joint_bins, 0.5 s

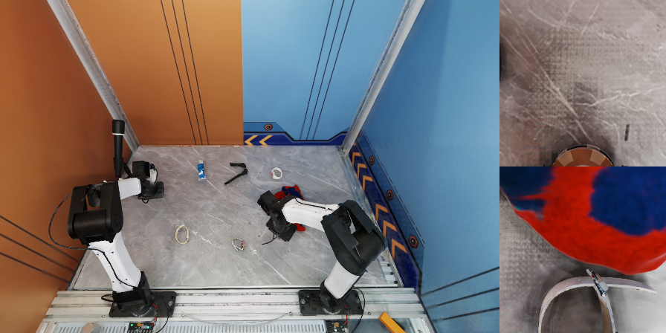R joints 36 97 51 -42 11 74, 244 -171 18, 16 -13 -98, -63 -78 1, 38. L joints 9 111 64 -14 1 0, 435 375 22, 48 7 -88, 15 -99 0, 38. Camera -133 -31 855, 66 -1 -75, -1 -100 1

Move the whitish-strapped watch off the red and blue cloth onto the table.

128 115 145 98 128 128 51 128 128 128 128 128 128 70
